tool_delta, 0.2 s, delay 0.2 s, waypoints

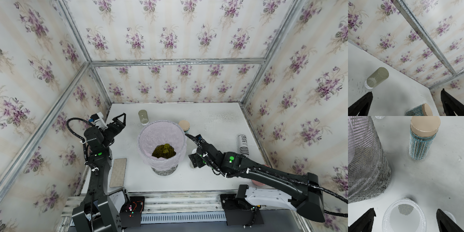R 126 705 336, -33 72 61, 88 0 47, 81. L -287 590 475, 25 7 97, 66 -75 -11, 92. Camera 878, 0 77 64, 100 0 0

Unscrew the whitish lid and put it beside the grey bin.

R500500500501500500460 L501501500501500501501
